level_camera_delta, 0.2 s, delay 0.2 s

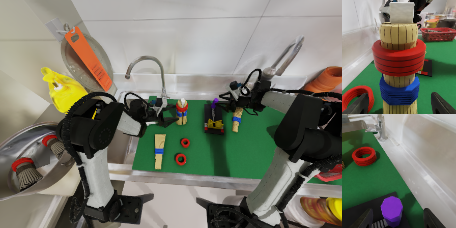R 254 478 410, -78 39 49, 52 -1 85, 60. L 6 462 319, 99 2 16, 16 1 -99, 73. Camera 556, -3 83 56, 100 3 0

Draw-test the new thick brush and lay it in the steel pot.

R490514502496500499499 L520499505498500499499
